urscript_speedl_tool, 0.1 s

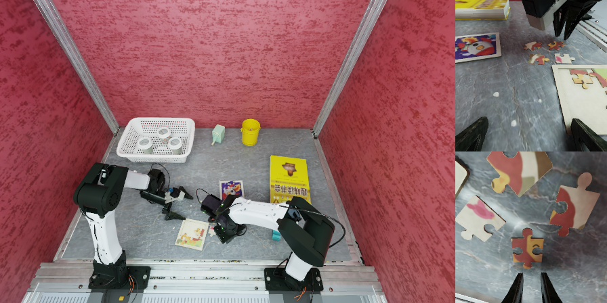R 16 844 260, 3 100 -2, 83 -1 56, 18. L -168 851 378, 89 40 -20, -21 -1 -98, 93. Camera 866, 1 78 63, 100 -1 0

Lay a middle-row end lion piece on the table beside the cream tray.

speedl(in_tool([-0.008, 0.002, 0.005, 0.00, 0.00, 0.00]), a=5) # right
rq_move(208) # right
speedl(in_tool([0.000, 0.000, 0.000, 0.00, 0.00, 0.00]), a=5) # left
rq_move(1) # left
